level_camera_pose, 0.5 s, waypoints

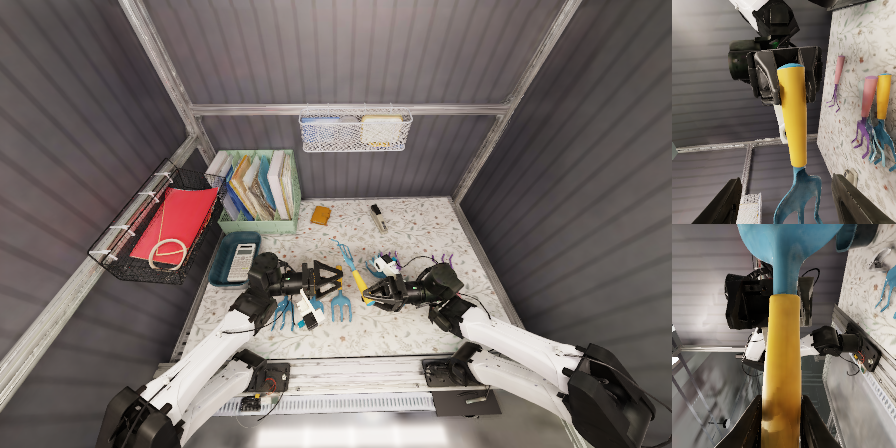R 78 555 206, -100 -2 -8, -1 100 -3, 24. L -3 539 244, 99 6 11, -6 100 3, 67. Camera 796, -1 78 63, 100 1 0
R520639302400498492499600497024 L499635311599506511494600503067

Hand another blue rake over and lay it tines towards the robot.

R519637301400497491497600499004 L501636311600503509497600502068
